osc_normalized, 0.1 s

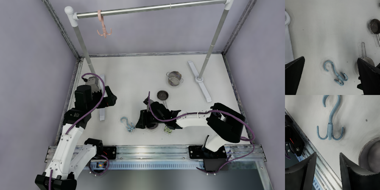R 143 70 79, 22 79 -58, 38 -61 -69, 39. L 244 232 222, 79 -26 -56, -7 -94 34, 91. Camera -164 15 973, 49 4 -87, 0 -100 -4

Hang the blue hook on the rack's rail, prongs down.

[0.019, 0.041, -0.019, 0.012, 0.003, -0.019, 0.13, 0.000, 0.000, 0.000, 0.000, 0.000, 0.000, -0.99]
